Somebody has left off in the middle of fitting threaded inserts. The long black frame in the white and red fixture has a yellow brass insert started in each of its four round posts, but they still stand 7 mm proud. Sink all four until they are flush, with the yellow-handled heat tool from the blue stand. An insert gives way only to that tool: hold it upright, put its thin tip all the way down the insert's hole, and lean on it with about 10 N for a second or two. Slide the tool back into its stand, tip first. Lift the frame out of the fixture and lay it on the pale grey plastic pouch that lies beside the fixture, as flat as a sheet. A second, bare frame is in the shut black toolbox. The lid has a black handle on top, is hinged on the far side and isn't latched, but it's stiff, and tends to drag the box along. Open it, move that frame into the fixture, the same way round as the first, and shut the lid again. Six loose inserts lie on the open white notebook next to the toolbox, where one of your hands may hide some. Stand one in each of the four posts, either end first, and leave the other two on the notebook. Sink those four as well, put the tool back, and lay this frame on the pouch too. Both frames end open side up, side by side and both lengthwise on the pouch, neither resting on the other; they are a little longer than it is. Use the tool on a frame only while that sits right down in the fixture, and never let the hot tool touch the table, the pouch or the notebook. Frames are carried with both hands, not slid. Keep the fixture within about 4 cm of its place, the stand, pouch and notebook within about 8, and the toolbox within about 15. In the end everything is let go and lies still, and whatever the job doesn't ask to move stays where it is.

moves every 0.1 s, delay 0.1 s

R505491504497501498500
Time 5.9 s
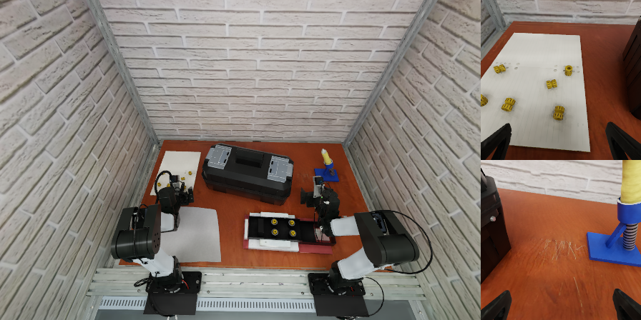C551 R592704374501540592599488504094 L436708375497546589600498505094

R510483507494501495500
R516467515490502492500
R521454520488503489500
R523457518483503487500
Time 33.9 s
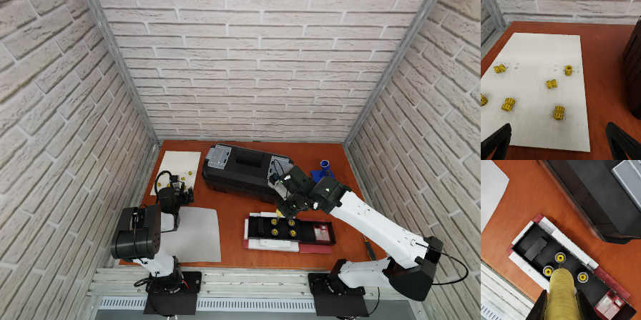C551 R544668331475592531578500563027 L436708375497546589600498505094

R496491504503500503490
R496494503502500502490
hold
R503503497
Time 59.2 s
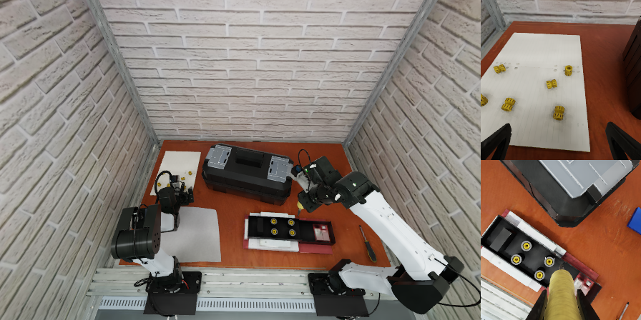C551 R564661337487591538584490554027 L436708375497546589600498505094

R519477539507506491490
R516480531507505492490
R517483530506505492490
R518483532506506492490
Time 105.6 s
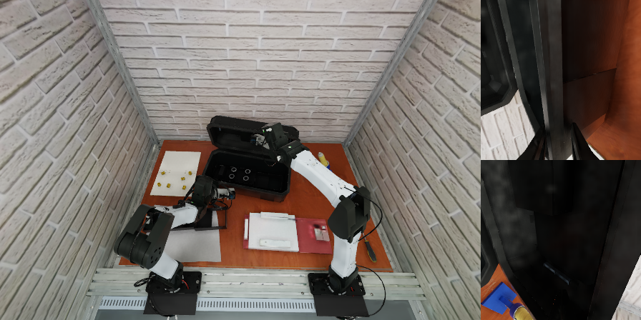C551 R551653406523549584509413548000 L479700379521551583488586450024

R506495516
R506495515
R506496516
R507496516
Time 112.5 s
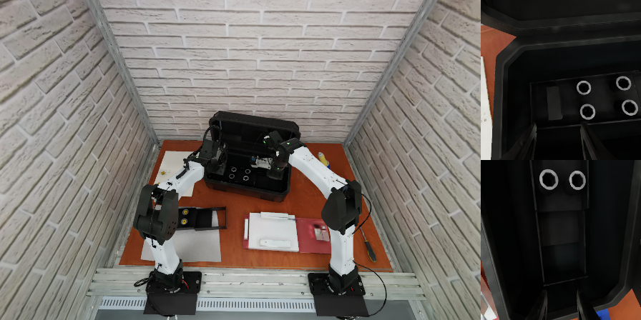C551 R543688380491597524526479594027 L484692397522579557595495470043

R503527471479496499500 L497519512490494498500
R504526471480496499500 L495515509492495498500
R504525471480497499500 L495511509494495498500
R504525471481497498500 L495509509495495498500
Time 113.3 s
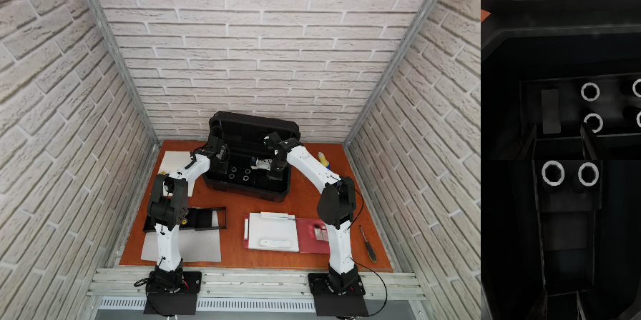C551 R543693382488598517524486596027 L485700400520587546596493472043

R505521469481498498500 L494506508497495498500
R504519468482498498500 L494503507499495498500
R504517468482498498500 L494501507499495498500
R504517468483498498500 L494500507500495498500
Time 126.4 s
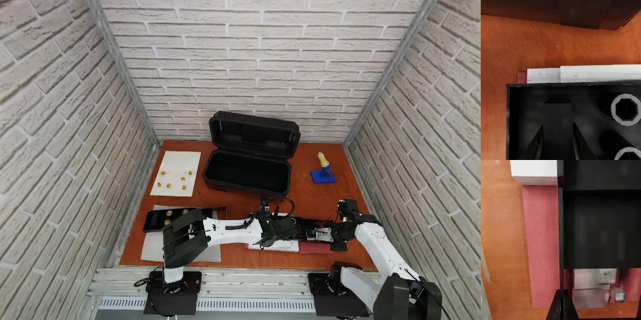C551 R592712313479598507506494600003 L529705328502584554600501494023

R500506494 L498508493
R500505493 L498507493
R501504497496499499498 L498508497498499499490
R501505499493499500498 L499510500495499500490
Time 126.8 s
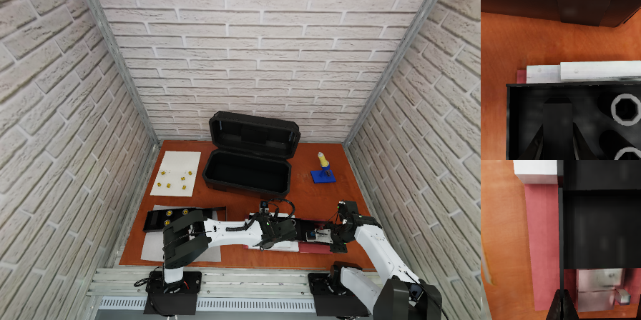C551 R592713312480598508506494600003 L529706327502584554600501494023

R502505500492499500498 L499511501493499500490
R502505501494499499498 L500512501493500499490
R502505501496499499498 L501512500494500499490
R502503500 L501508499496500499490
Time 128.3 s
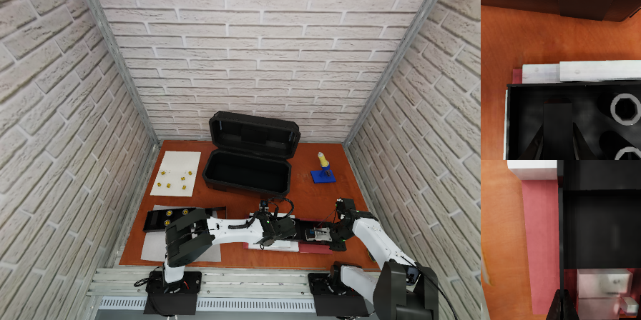C551 R593715312479598501506501600003 L529709328502586551600501494023

R500502498 L499504497
R500501498 L499503497
R500501498 L499502497
R500501498 L499502497
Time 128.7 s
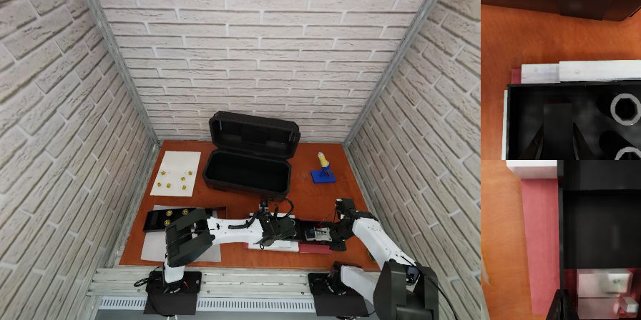C551 R593715312480598501506501600003 L529709328502586550600501495023

R500501498 L499502497
R500501498 L499502497
R500501498 L499502497
R500501498 L499501498
R500501498 L499502498
R500501498 L499501498
R500501498 L499501498
R500501498 L499501498
R500501498 L499501498
R500501498500500500514 L499501499499500500508
R499501498500500500508
R500501498500500500505
hold
R501499502
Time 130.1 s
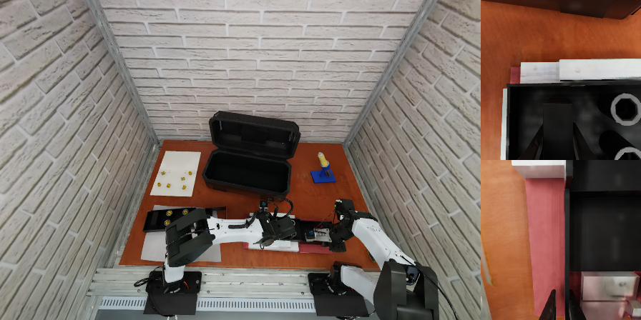C551 R592716311480598499505502600011 L529709327502587549600500495023

R501499502
R500499502
R500499502501500500510 L499500499500501501516
R500499502501500500510 L499500499500501501516
R500499502501500500506 L500498502502500500510
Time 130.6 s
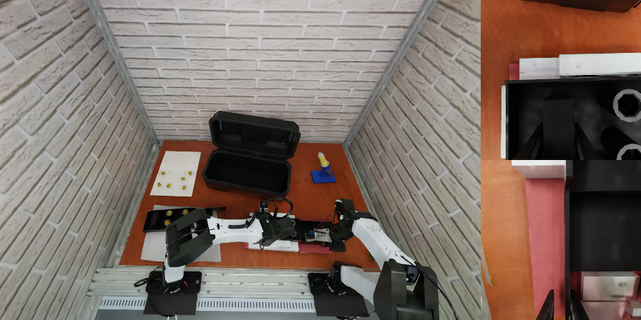C551 R592716311480598499505502600020 L527711325500589546600503493038

R500499502 L505493506505498497500
L506492507505498496500
L506492508505498496500
R500494502501500500508 L505477508505498497506
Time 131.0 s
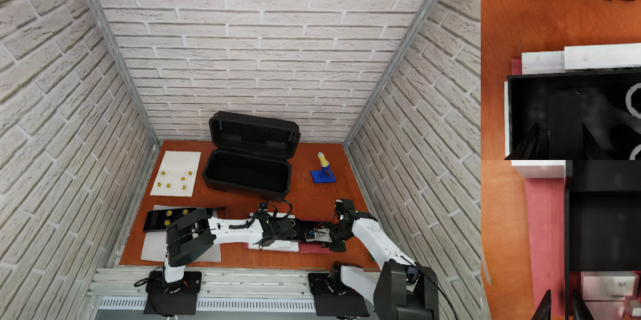C551 R592716311480598500505502600020 L527712325500589546600504493038

R500490502501500500508 L504463506504498497506
R500488501 L504460504503499497500
R500473502 L499455507504501499500
R500460502 L491454509504504502500
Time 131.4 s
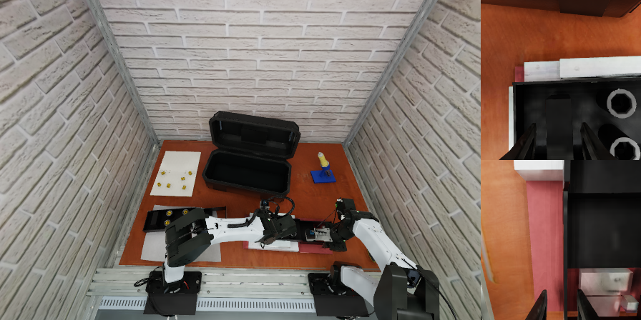C551 R592714312480598501505501600027 L529706327501588548600503493043

R496455510503500499505 L485463513506510508500
R491458514504501499505 L482471516508514511500
R490474508 L484480514507512510500
R490477514503503499506 L483487515507514511500
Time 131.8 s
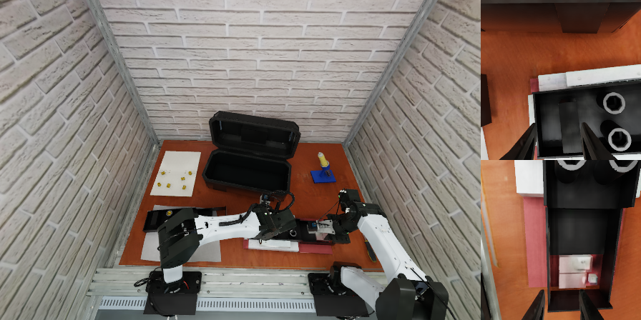C551 R591701317480598507503494600031 L526697330500586552598509485043

R489477521506504498506 L481491516508515513500
R490479523507504497500 L483491515507513510500
R489479529509505497507 L486488517508514509500
R488479533510506497507 L488487518509515509500
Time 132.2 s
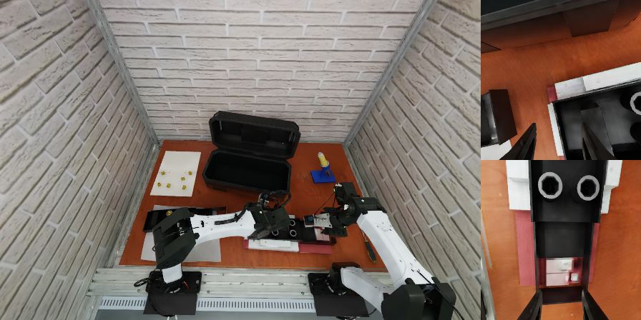C551 R587694321481598512502488599038 L520698333496583556594523473043

R489481533510505497500 L489487517508514508500
R488478538513505497506 L488488518509515509500
R487477541514506497506 L488488519509516509500
R488478538513505498500 L489488517509514508500
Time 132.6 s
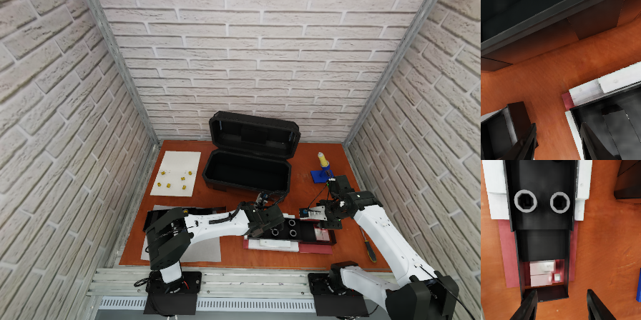C551 R582688329485597521502479598048 L515698337495579561584536460043

R487476542515505498507 L490487518509514508500
R487475543516506498507 L491486519510516509500
R487477540515505498500 L491487518509514507500
R486475543516505498507 L490487519509515508500
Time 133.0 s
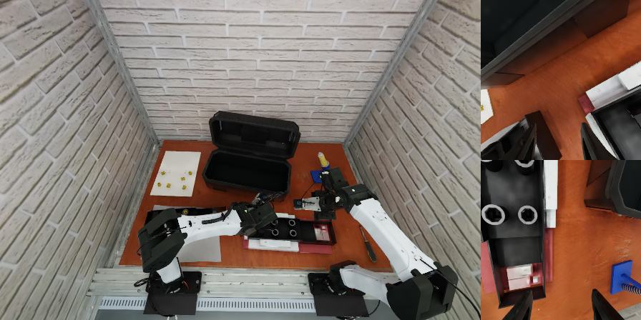C551 R578682339488594532502468595054 L510697341495575566573548451043

R485473544516505498507 L491486520510516508500
R486474541515505499500 L493487518509514507500
R485472543516505499506 L493486519509515507500
R484471545517505499506 L494486520510516508500
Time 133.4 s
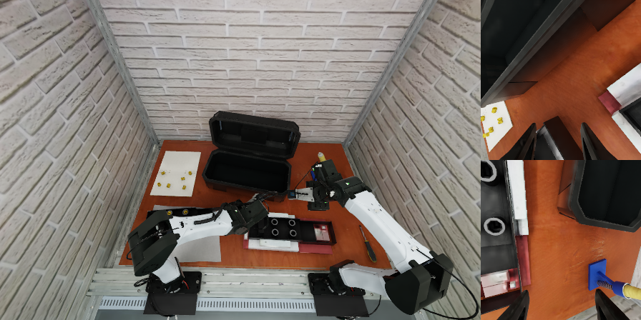C551 R574677348491591541502459591063 L505697346496571570560558444043

R485473542516504499500 L494486518509514507500
R484472544517504499507 L494486518510515507500
R484470545518504499507 L494485520510516507500
R484472542517504500500 L495486518509514506500
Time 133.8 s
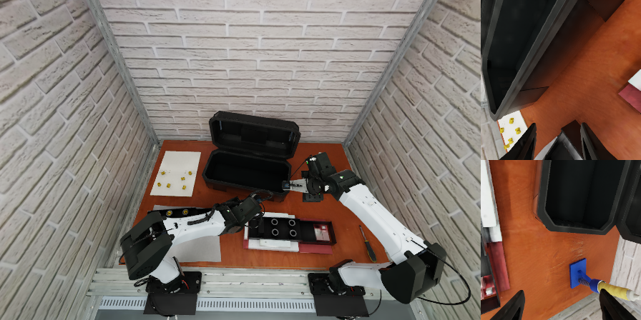C551 R570671357494586551501449586072 L500697350498567574544567440043

R483470544518504500507 L496485519509516506500
R482468545518504500507 L498485519509518506500
R483469542517504500500 L498486516509517505500
R482468544518504500506 L499485517509518505500
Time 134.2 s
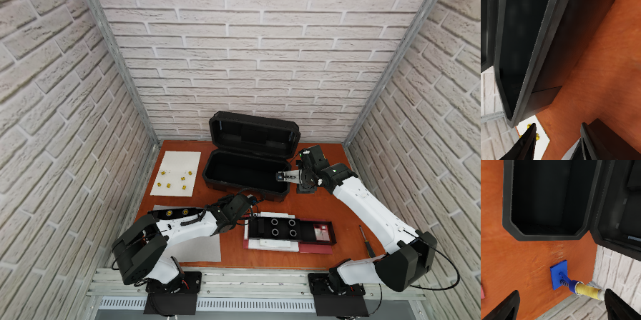C551 R565665367496580560500439580078 L494697354499563577528575439043

R482467544519504500506 L501484518510519505500
R483469541518504500500 L501484517509517504500
R483470539517503501506 L502484517509517504500
R486471536516503500506 L504483516509517503500
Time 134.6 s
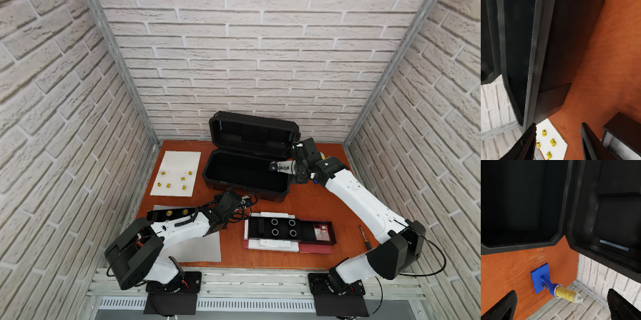C551 R561660375499573568500432573085 L491698358503561579513579440043

R486472534515502500500 L503484515509516503500
R487474531514502500500 L504484513509515501500
R488477527513502501500 L506483512508514501500
R489478524512502501500 L506483511508513500500
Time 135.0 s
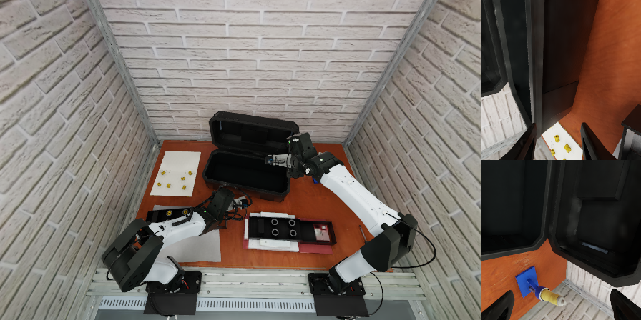C551 R559656381500568573499427568089 L488698361507559581499581441043

R490480522511501501500 L506482510508511499500
R490480521511501502500 L505483509508510498500
R490481520510501502500 L505484508507510498500
R490481520510501502500 L505484509507510498500
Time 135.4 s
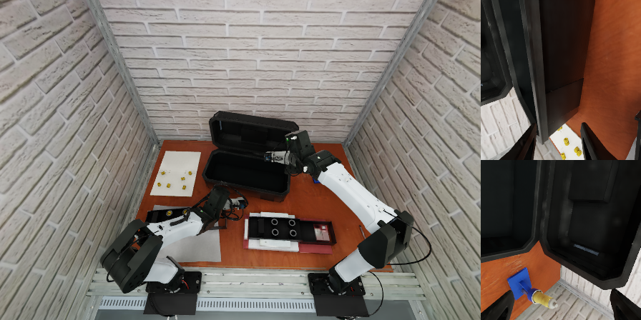C551 R558654384501565576498424565089 L486697363510557582491582444043

R490481520510501502500 L506483508507509498500
R491484517509502502500 L508483507507507497500
R493485515508502502500 L509484505506506495500
R493486513508501502500 L509484504506504494500
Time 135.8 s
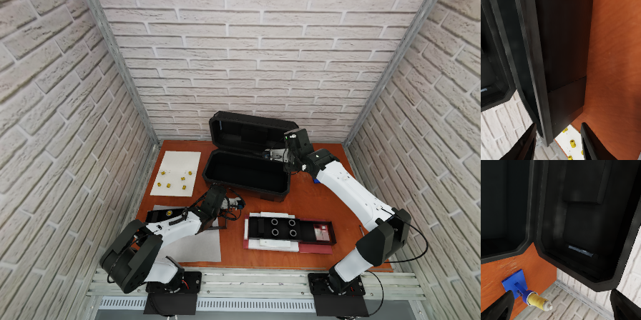C551 R557653386501563578498423563089 L485697364513556582485583446043

R494486512508501502500 L508485504505504494500
R494487512508501502500 L507485504505503494500
R494487512507502503500 L506487503504503495500
R494489510506501502500 L504491502503502496500
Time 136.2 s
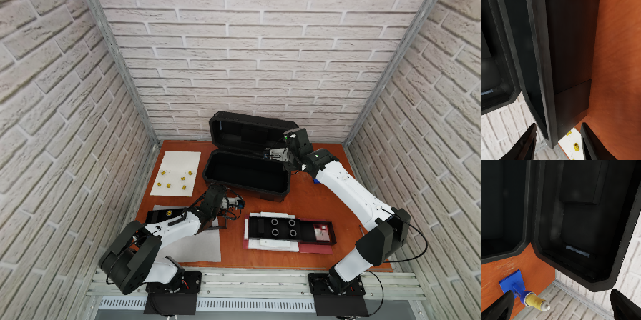C551 R556652387502561579498421561089 L487695365516553583486584448043

R496492508504501502500 L503496501
R498495504503501502500
R499497502
L499502500
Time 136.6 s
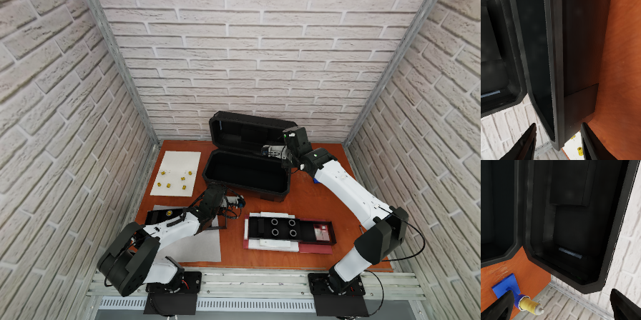C551 R555650389501558582499418558089 L488693366519551584488586450043

L499502500
L499502500
hold
hold
hold
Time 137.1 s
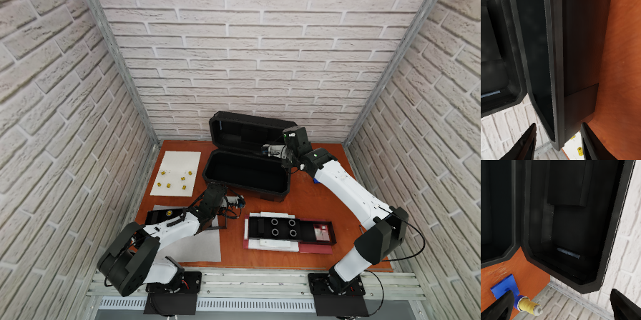C551 R555649390501557582500418557089 L488693366519551584488586450043

hold
hold
R503501510 L502509511
R505501521 L506516523
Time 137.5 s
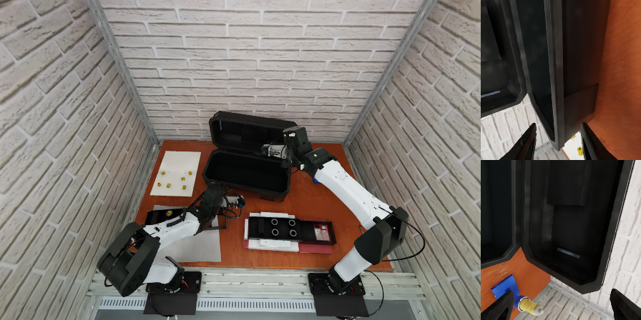C551 R555649390501557582501418557089 L488693366519551584488586450043

R509501533 L508520532
R512502537 L512511535
R511502528 L513495530505501497500
R508501523499497498500 L513486522507501496500
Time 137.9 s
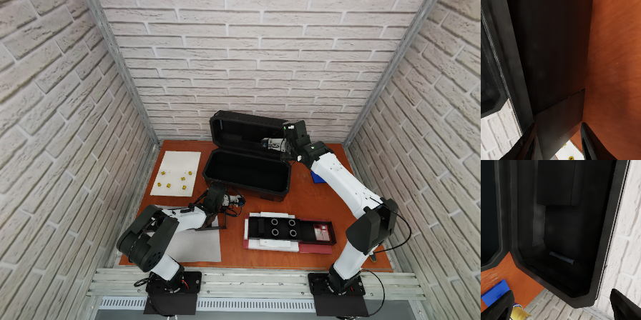C551 R556649399503557582502418557089 L487704372515557581486582445043

R505501519499497498500 L511483514506502497500
R505500520499497498500 L509485510505502497500
R506504517498497498500 L508488509504501498500
R508506511497498498500 L507489508503501498500
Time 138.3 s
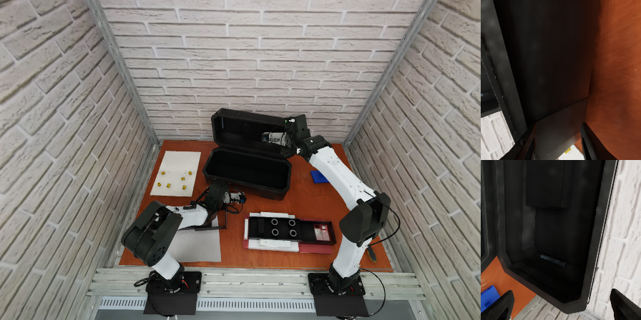C551 R557648406501556583502417556089 L488703374517554582487584447043

R508507508497498498500 L507489508503501498500
R506505507497498498500 L506490507503501498500
R505505509497498498500 L504494504
R506506509497498498500
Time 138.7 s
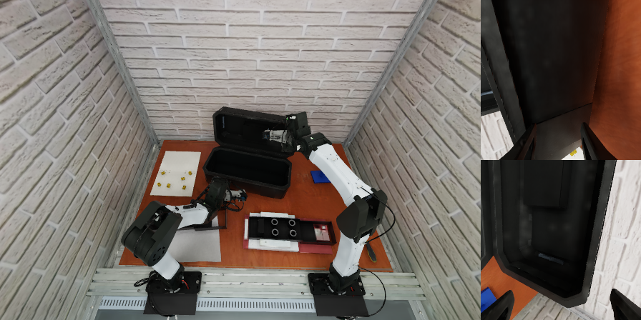C551 R558648409501556583502417556089 L490700377518551584489586450043

R507507509497498498500 L500504498
R507508507497498497500 L499504498
R506506505497498498500 L499504498499500501460
R505506503497498498500 L499503498499500501460
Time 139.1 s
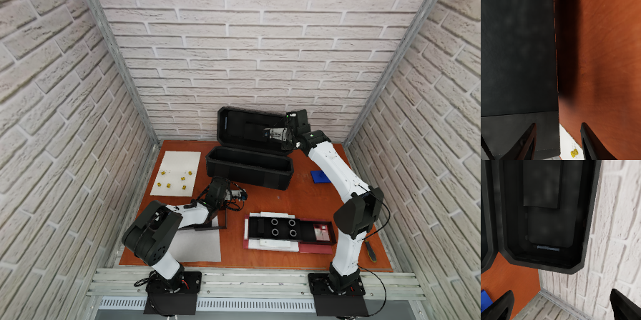C551 R558648412501556583502417556089 L490699377519551584489586451033

R505506501498498498500 L499503498499500501478
R505506501498498498500 L499503498
R506506501498499498500 L499503498
R506506501498499498500 L499503498
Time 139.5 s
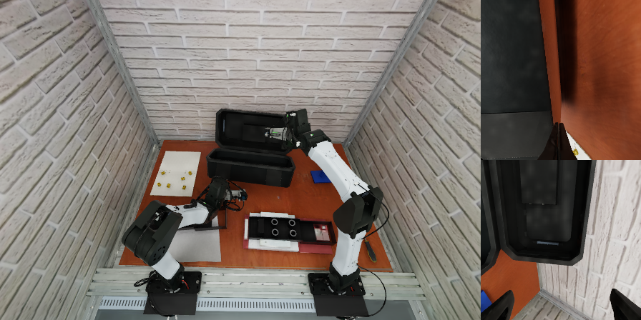C551 R558648412501556583502417556089 L490699377519551584489586451000

R505506500498499498500 L499503498
R502506500 L499503498
R500506499 L499502499
R500506499 L499502499
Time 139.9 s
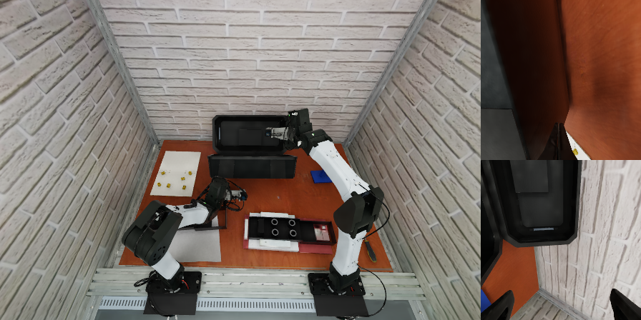C551 R560648413501556583500417556089 L490700377518551584488586450000

R500505499
R500505499
R500503499
R500502500
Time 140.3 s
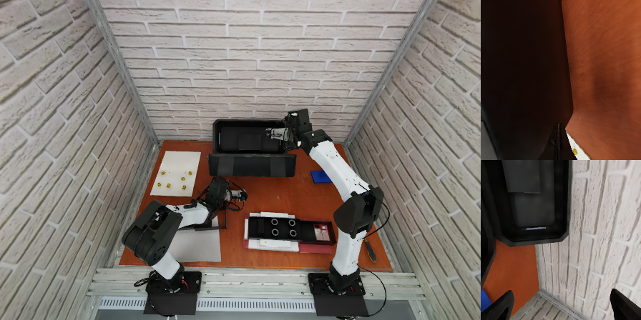C551 R560649412501557582499418557089 L490700377518551584488586450000

R500501500
hold
hold
R494505498496500500486 L498498489
R488511496492501500486 L497496478
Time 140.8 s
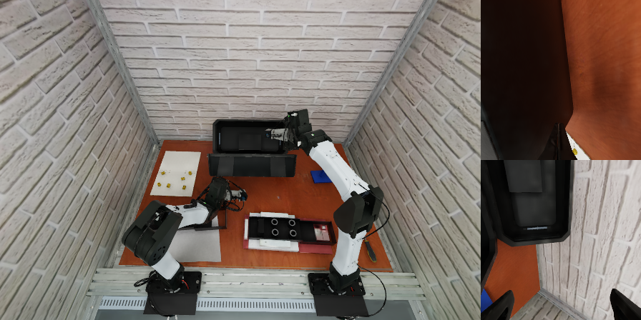C551 R560650412501558581499419558086 L490700376518552584488586450000

R484514495489501501472 L495491465500500500514
R483512493489501501480 L495481460502499498506
R484507490490501502489 L495479468503497497500
R483507488490501502480 L490482468502492498511
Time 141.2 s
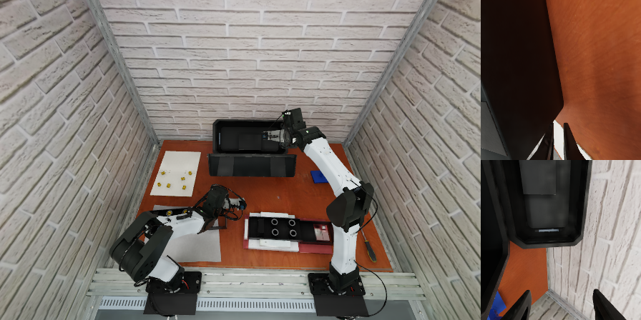C551 R556656413502567574499426567056 L489698364520552583486585450003

R481510488488501502480 L486487466500488499517
R479514487488501502472 L481488461500485499527
R478518486487500502481 L476487460500482499518
R480521484488500502472 L474489464500481499523
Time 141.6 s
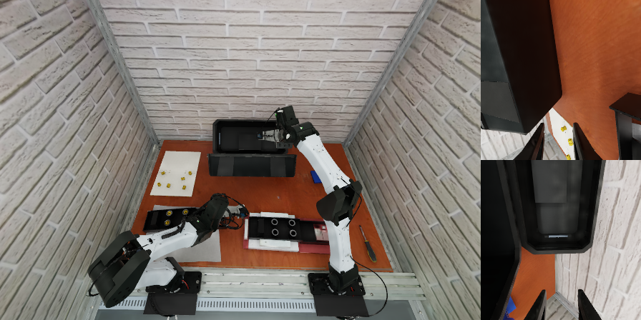C551 R552659412502573568500432573024 L488694354516551585489586450032

R481520486490499503481 L473491467499481500514
R486525491491500502495 L476496479499485501507
R489528498492501501500 L480498489500489501500
R492529497493501500500 L486496498501492500500
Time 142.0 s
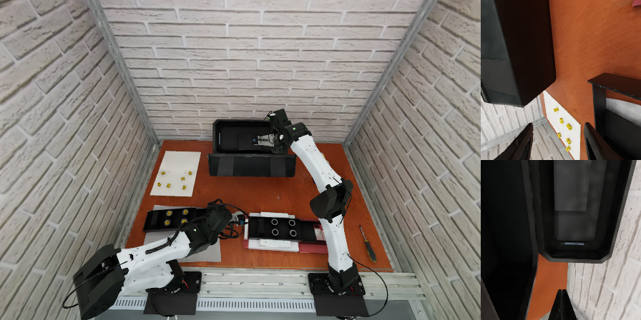C551 R547666409501580561499439580000 L484692344506552585494585448050

R493525494494501500500 L492494500502494499500
R495515486497501501500 L495493501502495498500
R493504484501501503500 L496492501502496498500
R492492482505500504500 L498492502502497498500
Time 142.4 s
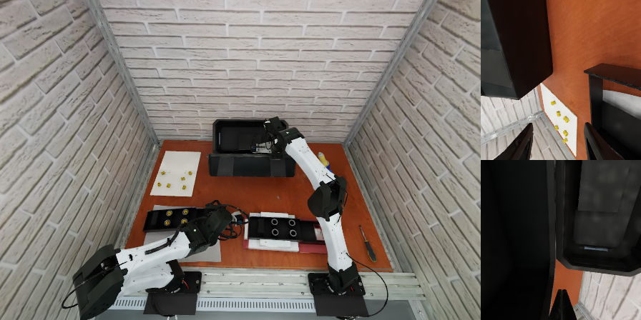C551 R548679409504585553500447585000 L481693344501553585495585447050

R493492475504499502500 L500492502502499498500
R493495470 L501493502
R493498467501498500500 L502495502
R494501466 L502496501
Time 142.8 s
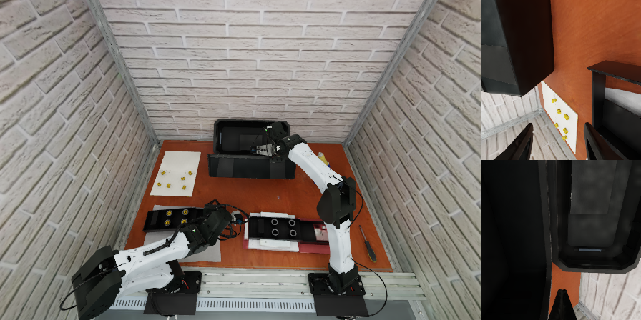C551 R547678405502580560503440580000 L481692344500552586497586448050

R495503464498498498500 L502498501
R495506464498498498500
R496507463498498498500
R496508463497498498500
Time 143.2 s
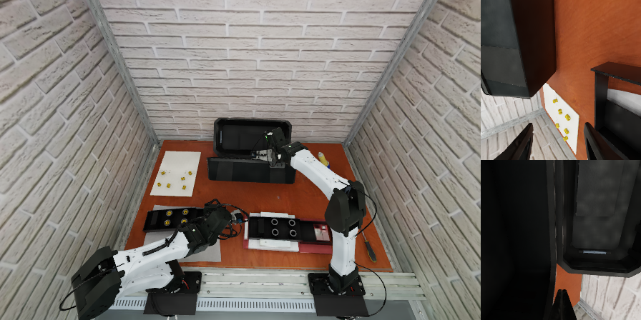C551 R546678399501578563504437578000 L481691344501551586498586449050

R496508465497498498500
R498506473497498498500
R498506476498499498500
R498506477
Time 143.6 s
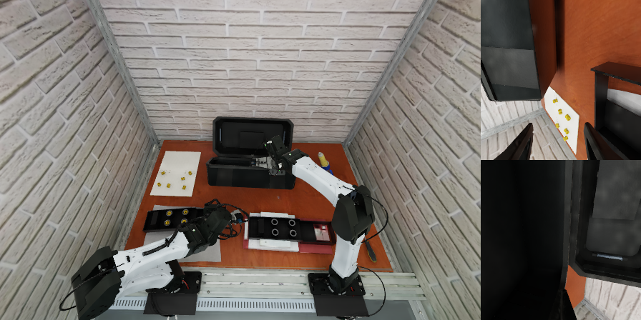C551 R546680392501578562502438578000 L481691344501551586498586449050

R498506476499499498500
R499506478498499498500
R499505480498499498500
R499504482
